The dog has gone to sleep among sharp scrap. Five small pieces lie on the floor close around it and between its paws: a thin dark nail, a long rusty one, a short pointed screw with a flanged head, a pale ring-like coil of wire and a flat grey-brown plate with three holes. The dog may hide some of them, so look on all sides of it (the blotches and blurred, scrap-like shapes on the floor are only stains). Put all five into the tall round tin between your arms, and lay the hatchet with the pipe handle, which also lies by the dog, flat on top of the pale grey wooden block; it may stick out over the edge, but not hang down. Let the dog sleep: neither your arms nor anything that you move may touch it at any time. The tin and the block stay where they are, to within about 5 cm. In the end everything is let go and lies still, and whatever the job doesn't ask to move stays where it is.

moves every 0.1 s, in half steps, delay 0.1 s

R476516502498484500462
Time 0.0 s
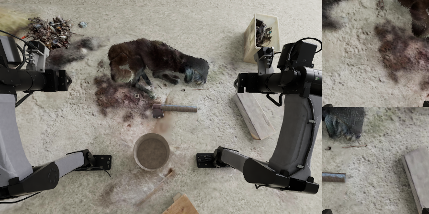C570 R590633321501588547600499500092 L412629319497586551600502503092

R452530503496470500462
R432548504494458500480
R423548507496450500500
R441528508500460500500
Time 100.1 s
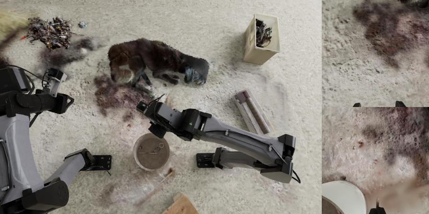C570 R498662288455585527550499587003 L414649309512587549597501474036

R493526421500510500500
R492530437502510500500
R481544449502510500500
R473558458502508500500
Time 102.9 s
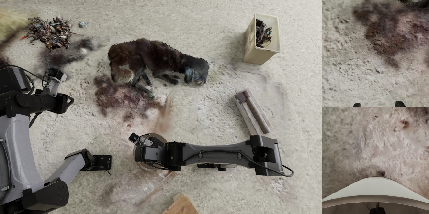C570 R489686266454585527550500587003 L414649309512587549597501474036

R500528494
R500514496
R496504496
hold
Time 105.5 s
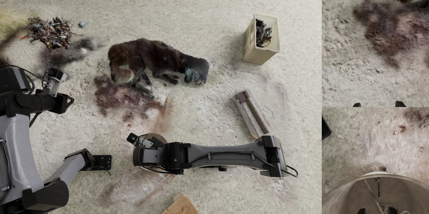C570 R491672263456586526550500587024 L414649309512587549597501474036

R572406472491500481500
R568418476491500481500
R557446486493500486500
R547468489495500488500
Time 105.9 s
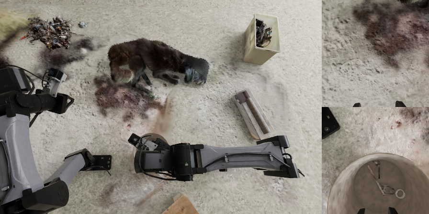C570 R496659259460588524550500586024 L414649309512587549597501474036

R539482490495500492500
R529480492494498496500
R522476493
R520476493
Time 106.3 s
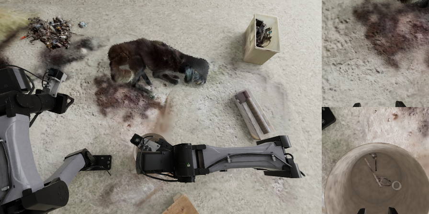C570 R499659259464590524551498586024 L414649309512587549597501474036

R518474493
R518474493
R518474493
R516474493
R516474493
R516474493
R516474493
R516474493
R514476493
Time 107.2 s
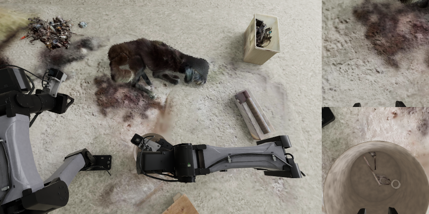C570 R499659259465590524551497586024 L414649309512587549597501474036

R510484495
R506494496
R504500498
hold
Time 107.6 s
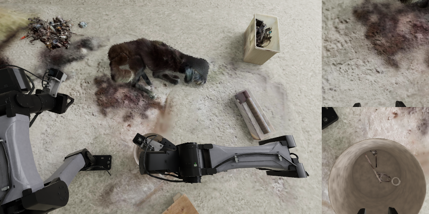C570 R501656258463590522550499587024 L414649309512587549597501474036

hold
hold
hold
hold
hold
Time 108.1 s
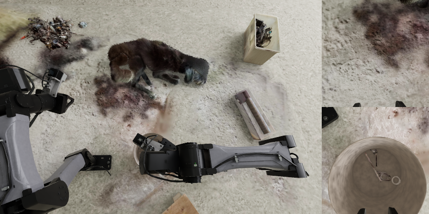C570 R501656258464591521550500587024 L414649309512587549597501474036

hold
hold
hold
hold
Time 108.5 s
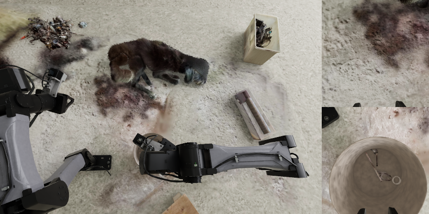C570 R501656258464591521550500587024 L414649309512587549597501474036

hold
hold
hold
hold
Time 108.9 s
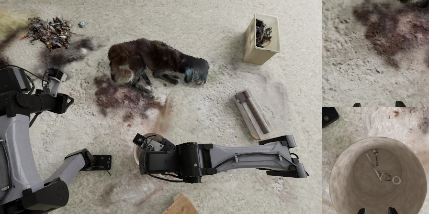C570 R501656258464591521550500587024 L414649309512587549597501474036

done
